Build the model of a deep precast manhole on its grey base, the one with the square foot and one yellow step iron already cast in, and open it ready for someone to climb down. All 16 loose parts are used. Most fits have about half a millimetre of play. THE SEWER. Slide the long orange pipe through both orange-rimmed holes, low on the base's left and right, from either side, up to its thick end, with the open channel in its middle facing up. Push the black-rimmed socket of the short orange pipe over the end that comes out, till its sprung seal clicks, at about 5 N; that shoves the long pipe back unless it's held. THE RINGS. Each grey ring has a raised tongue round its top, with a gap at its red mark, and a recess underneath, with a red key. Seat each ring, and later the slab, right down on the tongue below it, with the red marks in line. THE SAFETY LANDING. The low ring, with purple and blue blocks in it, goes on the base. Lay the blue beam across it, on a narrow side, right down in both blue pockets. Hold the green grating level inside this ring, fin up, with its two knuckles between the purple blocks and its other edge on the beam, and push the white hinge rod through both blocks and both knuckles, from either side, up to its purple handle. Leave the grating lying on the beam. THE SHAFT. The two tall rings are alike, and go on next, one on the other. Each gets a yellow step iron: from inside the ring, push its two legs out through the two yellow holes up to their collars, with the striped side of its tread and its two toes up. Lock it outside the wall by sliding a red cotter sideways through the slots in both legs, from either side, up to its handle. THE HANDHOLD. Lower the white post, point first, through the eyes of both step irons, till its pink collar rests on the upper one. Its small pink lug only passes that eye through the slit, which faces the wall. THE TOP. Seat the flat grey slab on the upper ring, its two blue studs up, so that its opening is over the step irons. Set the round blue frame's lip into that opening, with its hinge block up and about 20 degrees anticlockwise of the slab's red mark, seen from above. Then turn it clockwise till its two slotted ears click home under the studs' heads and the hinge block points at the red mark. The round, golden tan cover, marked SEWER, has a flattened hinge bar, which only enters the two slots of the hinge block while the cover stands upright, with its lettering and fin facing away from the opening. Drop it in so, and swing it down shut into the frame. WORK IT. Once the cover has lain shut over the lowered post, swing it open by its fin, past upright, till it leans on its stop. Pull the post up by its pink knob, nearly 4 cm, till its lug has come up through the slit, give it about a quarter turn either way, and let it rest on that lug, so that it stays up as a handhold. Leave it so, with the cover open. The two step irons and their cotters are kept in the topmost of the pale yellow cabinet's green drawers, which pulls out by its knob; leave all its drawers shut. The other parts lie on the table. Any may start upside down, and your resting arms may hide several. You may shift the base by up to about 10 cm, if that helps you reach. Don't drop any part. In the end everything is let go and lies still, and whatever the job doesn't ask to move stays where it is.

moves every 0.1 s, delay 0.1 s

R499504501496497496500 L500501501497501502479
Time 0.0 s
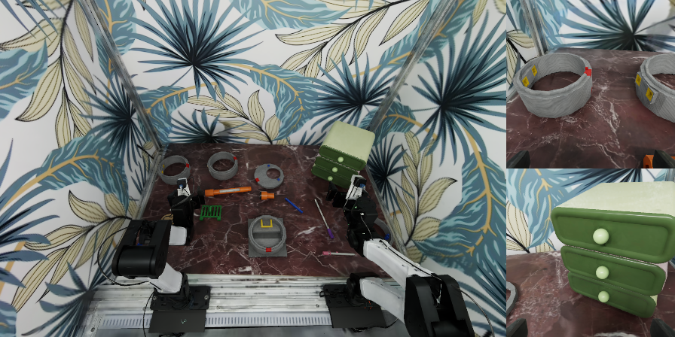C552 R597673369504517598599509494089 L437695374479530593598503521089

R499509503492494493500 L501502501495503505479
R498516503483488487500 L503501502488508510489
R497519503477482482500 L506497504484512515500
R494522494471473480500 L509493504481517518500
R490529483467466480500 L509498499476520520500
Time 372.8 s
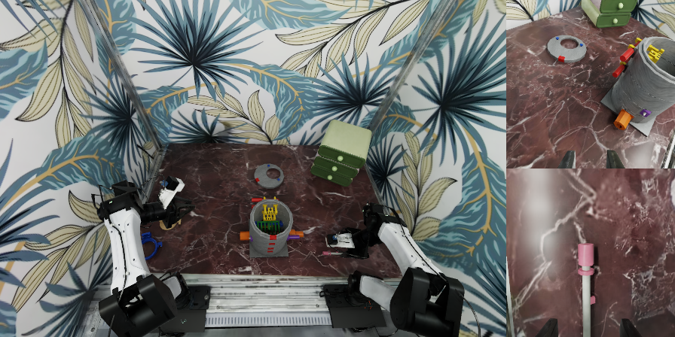C552 R594708315470595500502500600044 L457658336573550546562481424022

hold
R501500501
R501500501
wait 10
R496508500
R492514500500500501500
R491516499
R493516499
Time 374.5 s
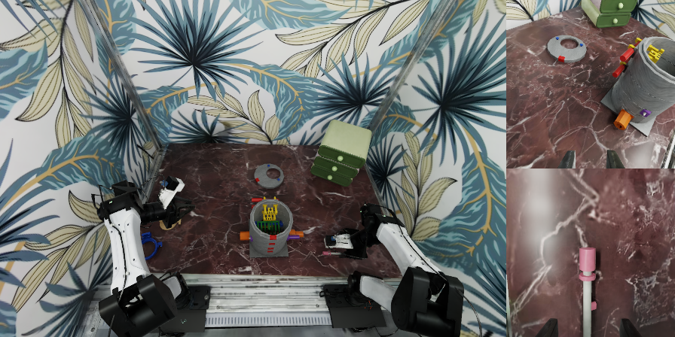C552 R593710314470596499500501600044 L457658336573550546562481424022

R494514502
R494513502
R494512502
R495511502
R495510501
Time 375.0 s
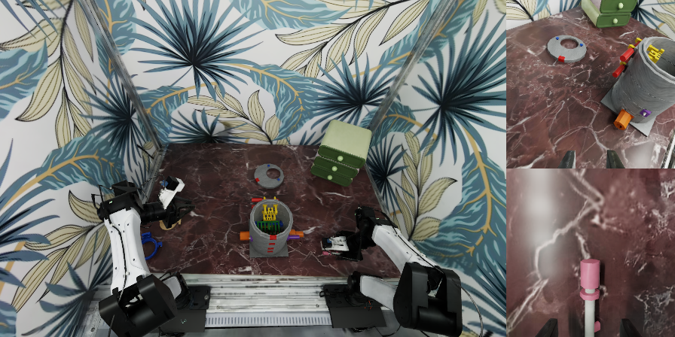C552 R591714314471596499500501600044 L457658336573550546562481424022

R495510501
R495509500
R496507500
R497504500
R497503500
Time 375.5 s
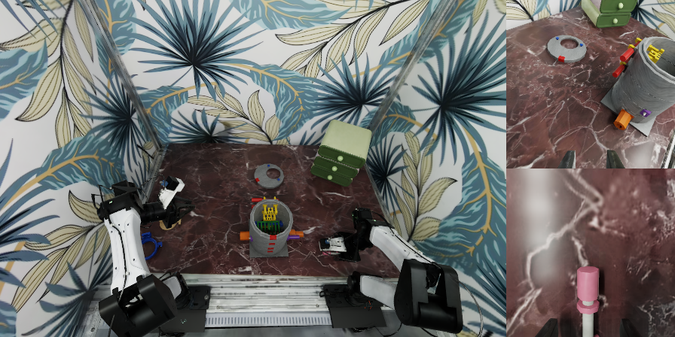C552 R591717314471596499501501600044 L457658336573550546562481424022

R497502499
R497502499
R497502498
R497502498
R497501499
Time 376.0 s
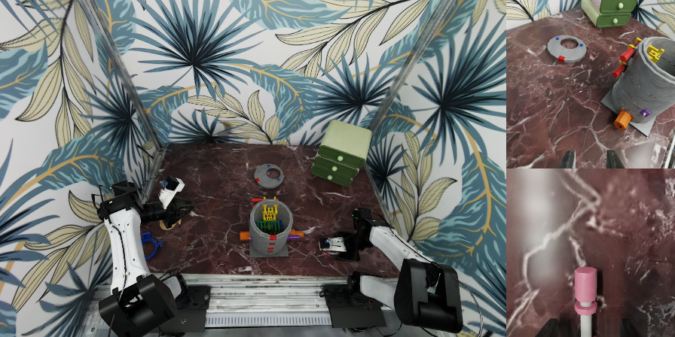C552 R590718314471596500501501600044 L457658336573550546562481424022

R498500500
hold
hold
hold
hold
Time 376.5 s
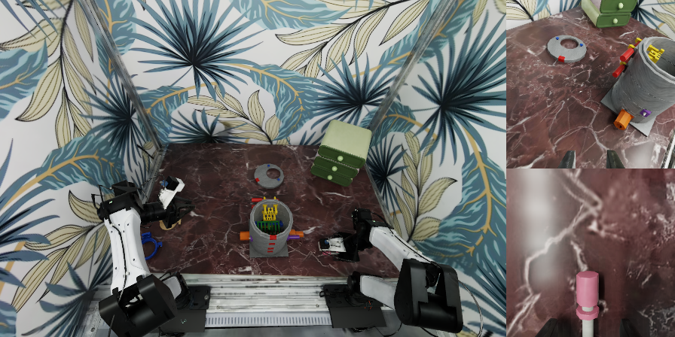C552 R590718314469595500501501600044 L457658336573550546562481424022

R500500500500500500460
R500500500500500500460
R500500500500500500477
R500500500500500500493
R500500500500500500494
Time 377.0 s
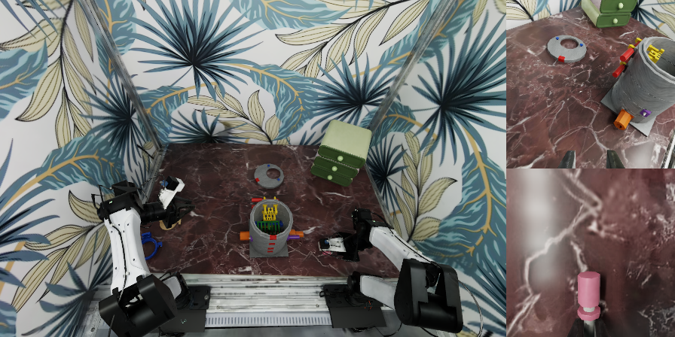C552 R590718314469595500501501600007 L457658336573550546562481424022

R500500500500500500494
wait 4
R499493503501501501494 L505497506498502499526
R498487505 L511495512496504497526
R493474518503504505494 L527489526491508493514
R488462532505507508494 L539485538487511490500
R478454551508512515494 L553483543483512489500
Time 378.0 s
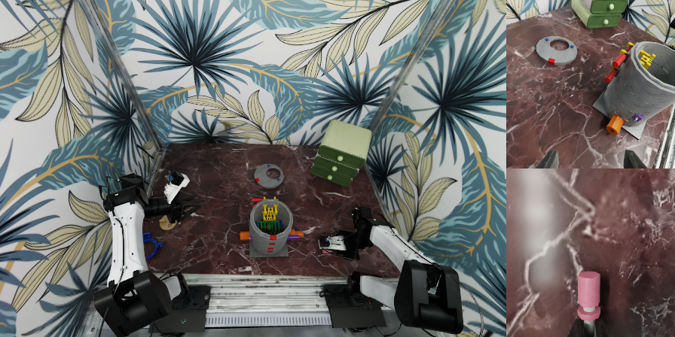C552 R589714317467595502503499600007 L462656340578549537555474420047

R469454560508515520494 L561484543481510489500
R460454565506516526494 L570487538481509491500
R455452571506516529494 L576490536481508492500
R450446574505514532494 L576495536485503496500
R447442574504512535494 L573501538489498500500
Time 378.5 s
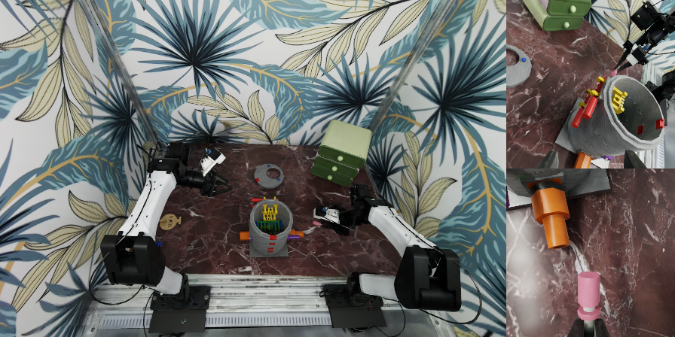C552 R577698339446583515520495598007 L491653353588546509534450420047

R444437569502509537494 L573501542496491502500
R442433564500506538494 L574499548501486503500
R442432554497501538494 L569497547504484501500
R443431548495497537494 L563495545505483499500
R454442535495495531494 L545495539505484497500
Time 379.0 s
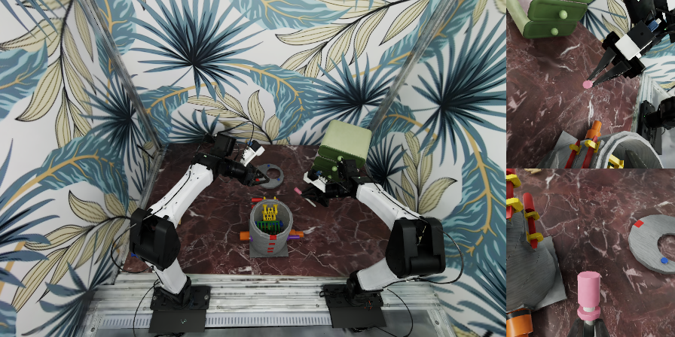C552 R555679363418555519528508596007 L521655363587549507537445425047

R464451524496495525494 L533495533505487497500
R478465513498496517494 L519494526505490497500
R487474509500497511494 L512493520505493498500
R493481508503498507494 L508494515505495498500
R495486508504499504494 L506495513505497499500
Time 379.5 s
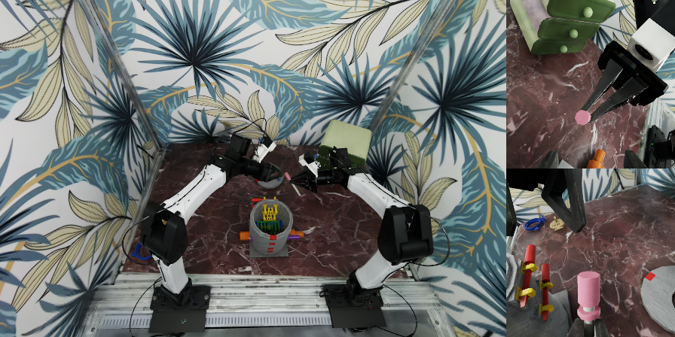C552 R545668369407535512521523595007 L531655368586548516544445429047

R496488507505499503494 L506496512505498499500
R497490507505499502494 L505496511505498499500
R498490507505499502494 L505496511504498499500
R498491507505499502494 L504497509504498499500
R498492506505499501494 L503498506
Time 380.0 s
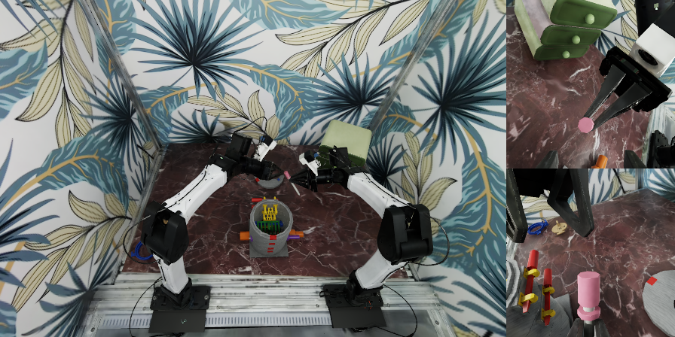C552 R544666370406533511520523595007 L532655371586547518545446429047

R499494504503500501494 L502499503
R499496502
hold
hold
hold
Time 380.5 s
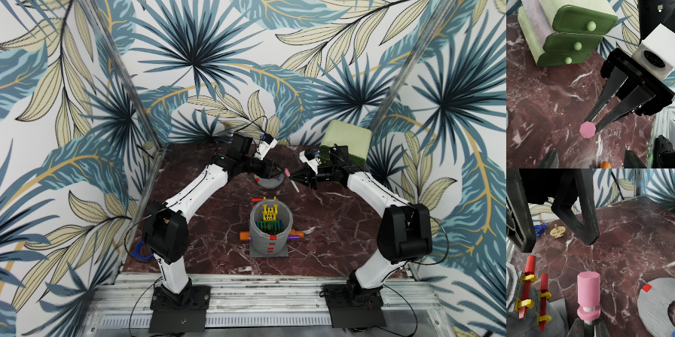C552 R544664371406531512519520596007 L533654372586546521545448428047

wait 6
L506505501
L512509503
L512509503
L512506505
L510500506
L510497506
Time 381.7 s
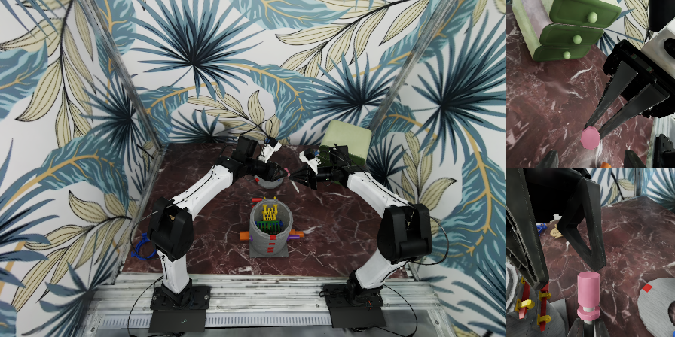C552 R544664371406531512519520596007 L536659372586548518545446429047

L509497506
L509497505
L507497505
L507496505
L507496505
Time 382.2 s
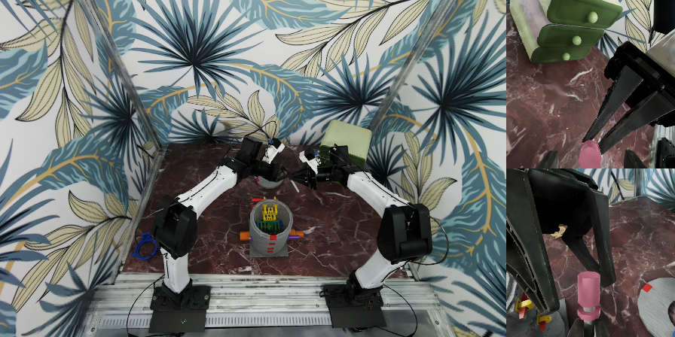C552 R544664371406531512519520596007 L540660373586548519545446429047

L505495505
L503494505
L501494504
L501493504
L500494503
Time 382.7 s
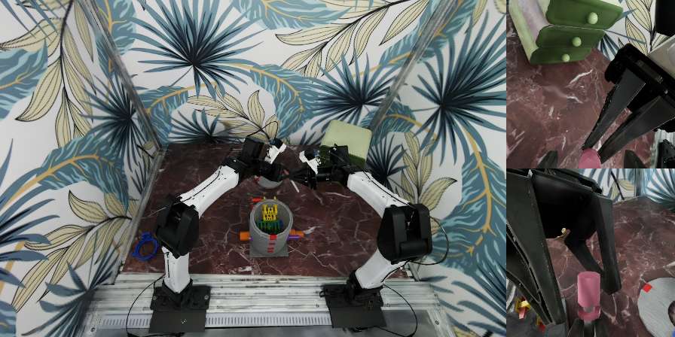C552 R544664371406531512519520596007 L541661373586547519545447429047

L500494503
L500495503
L500496502
L500497501
hold
hold
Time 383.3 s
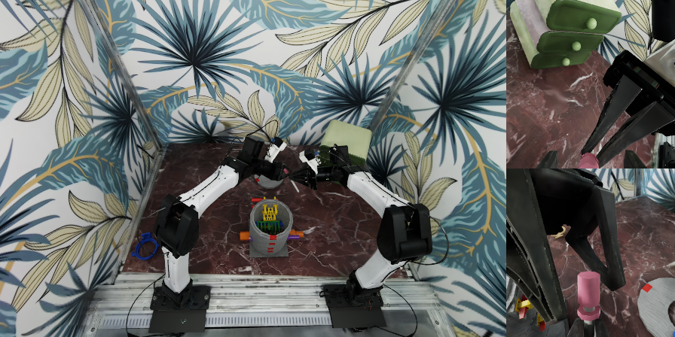C552 R544664371406531512519520596007 L541659374586547520545447428047

hold
L499500500499500500460
L499500500500500500460
L500500500500501500473
L500500499500501500487
L500500499500501500487
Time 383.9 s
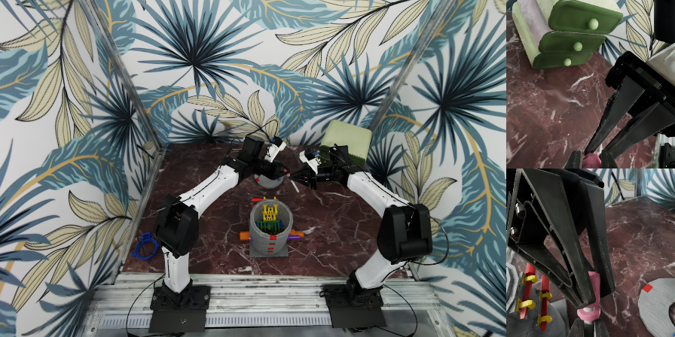C552 R544664371406531512519520596007 L541659374586547521546448428014

L500500499500501500487
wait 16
R500501500500500500530
R500501500500500500530
R500501500500500500521
hold
L499501502
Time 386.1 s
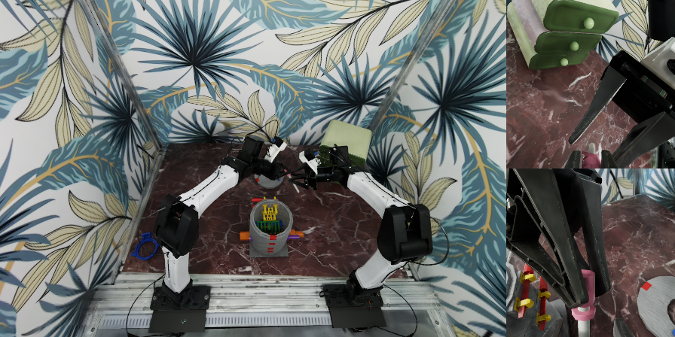C552 R544665371406532513520520596035 L541659374587546519544448427014

L499501502
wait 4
R502498500 L499501502
R505497500 L498501503
R511495499 L499500502
R517493498
R520490497
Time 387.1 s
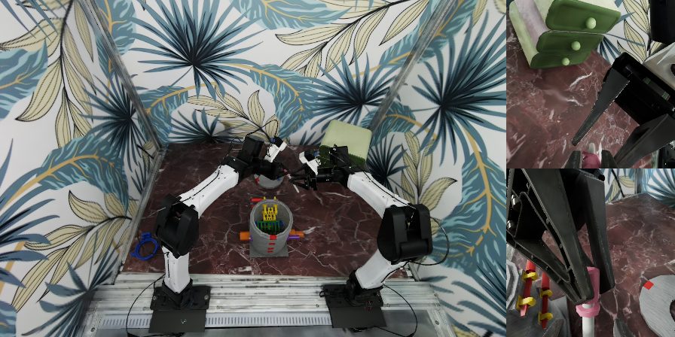C552 R544665370406532512519521596035 L541659374586547520545447428014

R521486498
R516485490503497501500
R511485483503495501500
R499487462505491500500 L499492499503497504490
R490485446508489500500 L498484497506495507490
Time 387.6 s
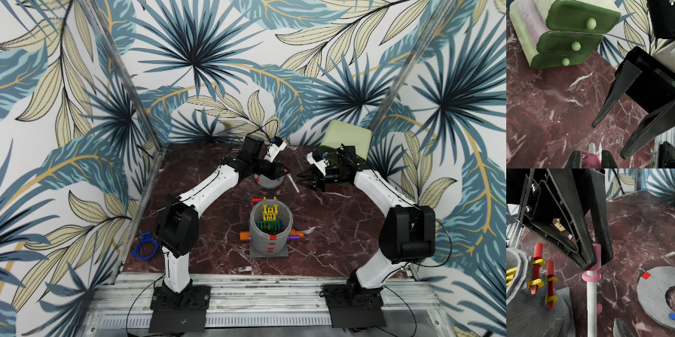C552 R551664368406533511519521596035 L541659374586547520545448428014

R484488430510486500500 L491464491513490515490
R479494421509483499500 L485446482519488522490
R484501433507485499500 L468429471525486527490
R490505446505488499500 L451418465528484530490
R496506468503493500500 L433424462527483532490
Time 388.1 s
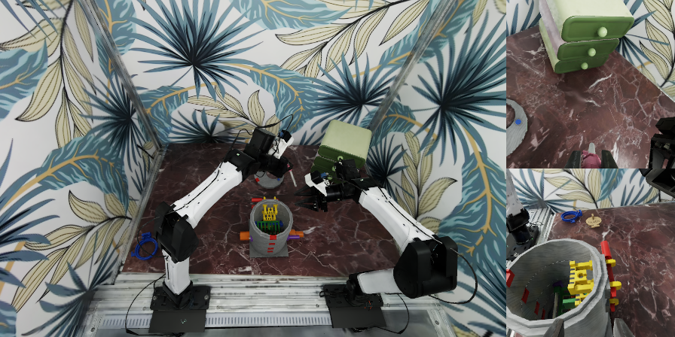C552 R545661342406534498501509600035 L540645370572558538562471427014

R498504482501496500500 L425436462525482533490
R500502493 L429464461517485532490
R500501496 L437484461510488529490
R500500497 L464515462499494521490
R500500497 L487535464490499512490
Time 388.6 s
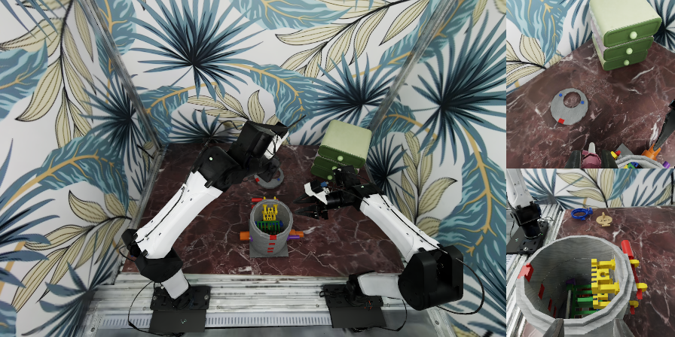C552 R544662336406534495497506600035 L522621355546563563575510435014

R500501497 L504550465485502505490
R500500497 L513554468482502500490
R500500498 L512539475486502497490
L510519482492501493490
L505501489498500492490
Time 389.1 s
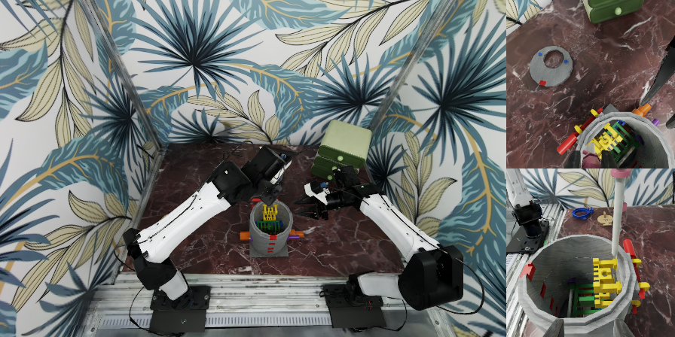C552 R544662336406534495497506600035 L524641344539578548573506432014

L502494492500500493490
L500490493501501494490
L499492494501501495490
L499493494501501496490
L498494494501501497490
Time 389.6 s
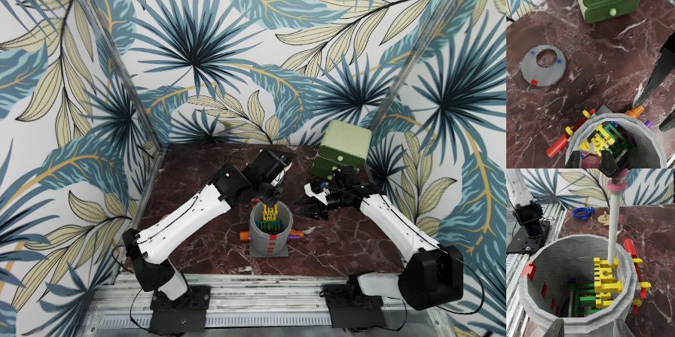C552 R544662336406534494497507600035 L525642343542578547573502432014

L498494495
L499496497
hold
L501503499
L501503500
